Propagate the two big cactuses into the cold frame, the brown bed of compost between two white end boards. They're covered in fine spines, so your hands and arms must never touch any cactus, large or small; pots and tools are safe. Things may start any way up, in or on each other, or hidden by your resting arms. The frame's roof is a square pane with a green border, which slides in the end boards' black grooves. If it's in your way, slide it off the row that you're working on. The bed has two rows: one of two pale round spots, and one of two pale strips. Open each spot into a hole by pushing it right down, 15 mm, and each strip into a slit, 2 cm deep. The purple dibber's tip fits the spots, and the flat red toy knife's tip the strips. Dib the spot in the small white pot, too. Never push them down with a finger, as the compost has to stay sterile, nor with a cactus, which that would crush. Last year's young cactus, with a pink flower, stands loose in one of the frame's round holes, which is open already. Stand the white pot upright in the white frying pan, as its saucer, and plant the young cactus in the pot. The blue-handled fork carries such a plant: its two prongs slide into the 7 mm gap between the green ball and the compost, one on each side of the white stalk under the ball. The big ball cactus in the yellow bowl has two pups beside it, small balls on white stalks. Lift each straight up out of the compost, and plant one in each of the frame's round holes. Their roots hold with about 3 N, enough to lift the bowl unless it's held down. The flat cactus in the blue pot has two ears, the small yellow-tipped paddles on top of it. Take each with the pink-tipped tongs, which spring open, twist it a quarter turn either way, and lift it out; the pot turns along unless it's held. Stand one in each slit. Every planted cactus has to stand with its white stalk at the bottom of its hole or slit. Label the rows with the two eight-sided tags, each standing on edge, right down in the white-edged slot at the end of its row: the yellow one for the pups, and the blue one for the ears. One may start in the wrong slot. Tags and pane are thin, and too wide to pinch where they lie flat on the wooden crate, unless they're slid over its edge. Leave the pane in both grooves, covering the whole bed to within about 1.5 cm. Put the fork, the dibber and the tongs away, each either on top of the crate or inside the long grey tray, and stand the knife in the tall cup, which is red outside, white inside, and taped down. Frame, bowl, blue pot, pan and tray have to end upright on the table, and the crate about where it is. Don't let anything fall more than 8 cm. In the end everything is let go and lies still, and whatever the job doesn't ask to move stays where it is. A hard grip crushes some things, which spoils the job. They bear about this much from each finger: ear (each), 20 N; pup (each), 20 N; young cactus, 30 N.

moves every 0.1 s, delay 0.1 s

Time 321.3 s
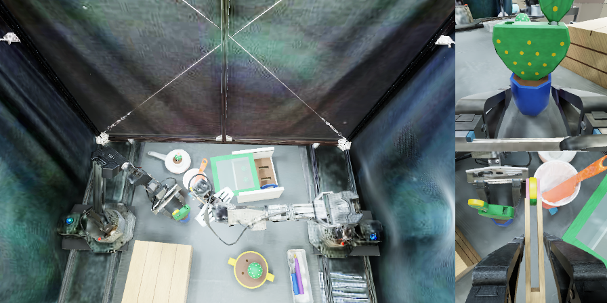C564 R481753319456580541567498574019 L457799315573520435567499575052

R529504529496491496490
R521505525496496497490
R522507524496496497490
R526509522496492496490
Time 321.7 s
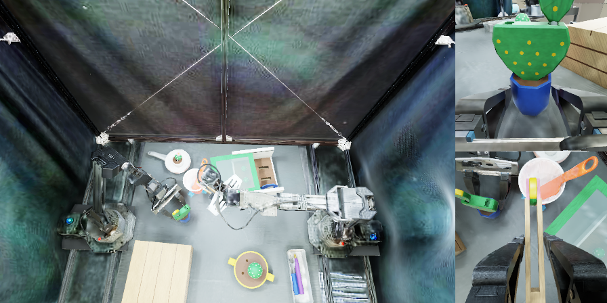C564 R488751327455582535560498580019 L457799315573520435567499575052

R531508527495491497490
R522508522496497498490
R523508521496497498490
R526510519496493498490
